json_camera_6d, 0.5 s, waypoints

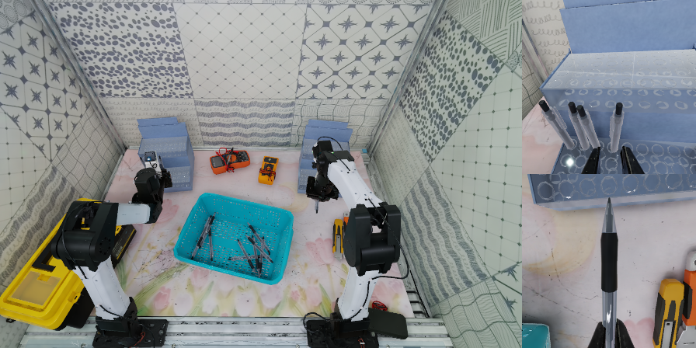R 202 86 915, 2 49 87, 98 16 -12, 8. L -391 -23 984, -23 -59 77, 97 -11 21, 18. Camera 888, 1 -63 -78
{"right": {"position": [0.202, 0.086, 0.915], "rotation": [0.201, -0.854, 0.480, 0.979, 0.164, -0.119], "gripper": 0.008}, "left": {"position": [-0.391, -0.023, 0.984], "rotation": [0.033, -0.801, -0.597, 0.972, -0.115, 0.207], "gripper": 0.018}}

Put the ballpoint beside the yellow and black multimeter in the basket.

{"right": {"position": [0.202, 0.086, 0.915], "rotation": [0.201, -0.854, 0.479, 0.979, 0.163, -0.121], "gripper": 0.000}, "left": {"position": [-0.389, -0.025, 0.975], "rotation": [0.016, -0.801, -0.599, 0.969, -0.135, 0.206], "gripper": 0.018}}
